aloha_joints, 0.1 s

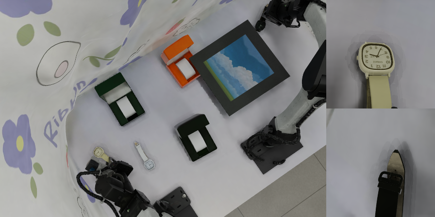R joints -40 117 85 -43 -19 18, 372 -477 51, 41 7 -91, -75 -54 -38, 13. L joints 19 55 12 -4 9 -7, 247 290 33, 68 8 -73, 32 -93 19, 14. Camera 210 83 977, 9 -6 -99, -56 -83 0
[0.337, 0.967, 0.215, -0.077, 0.152, -0.128, 0.15, -0.702, 2.038, 1.487, -0.742, -0.325, 0.321, 0.14]

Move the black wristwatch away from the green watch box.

[0.345, 0.979, 0.187, -0.013, 0.215, -0.107, 0.11, -0.701, 2.064, 1.448, -0.689, -0.343, 0.347, 0.09]
